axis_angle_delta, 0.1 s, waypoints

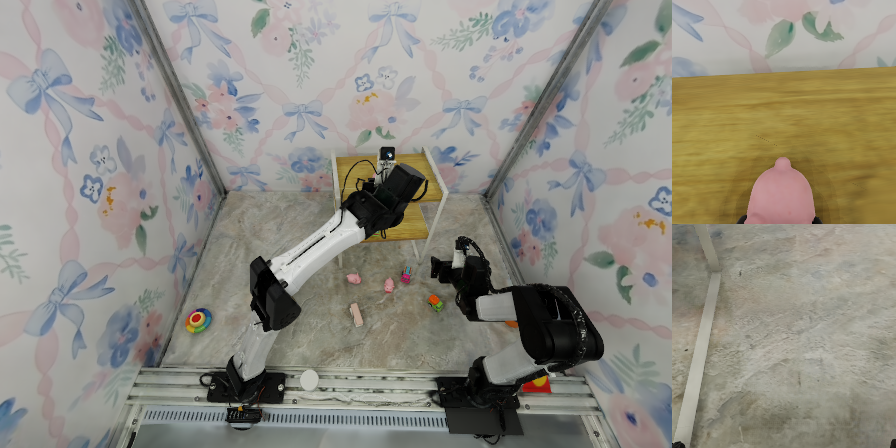R 377 -298 62, 89 4 -45, 3 -100 -3, 93. L 435 -40 356, 93 1 -36, 1 -100 -1, 26. Camera -127 61 869, 63 2 -78, 2 -100 -1

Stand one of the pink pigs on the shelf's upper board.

right position: 0.0 0.0 0.0; rotation: 0.27 -0.90 0.34 0.1
left position: 0.6 -0.2 -0.2; rotation: -0.44 -0.05 -0.90 1.7; gripper: 2.1
